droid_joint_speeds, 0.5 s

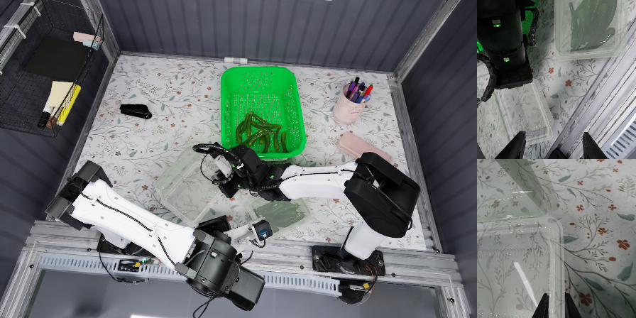R joints 62 98 49 7 -2 8, 200 89 69, 31 68 -66, 84 -52 -15, 12. L joints -111 90 79 -86 -38 -47, 13 40 182, 61 -12 -79, -74 -44 -51, 49. Camera -158 12 854, 48 2 -88, 8 -100 2

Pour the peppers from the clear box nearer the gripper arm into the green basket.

[0.00, 0.04, -0.04, 0.03, 0.00, 0.01, 0.60, 0.00, 0.00, 0.00, 0.00, 0.00, 0.00, 0.45]
